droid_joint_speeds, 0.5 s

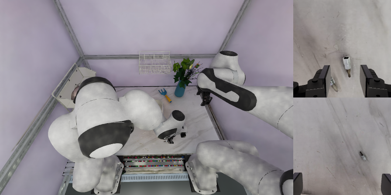R joints 1 -40 -1 -153 -1 113 46, 335 -308 319, 1 0 -100, -100 1 -1, 85. L joints -81 10 12 -147 -6 156 -19, 168 -111 68, -1 1 -100, -100 0 1, 33. Camera -117 53 893, 63 -1 -77, -1 -100 0

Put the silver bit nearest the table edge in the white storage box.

[0.00, 0.00, 0.00, 0.00, 0.00, 0.00, 0.00, 0.00, 0.00, 0.00, 0.00, 0.00, 0.00, 0.00, 0.00, 0.60]
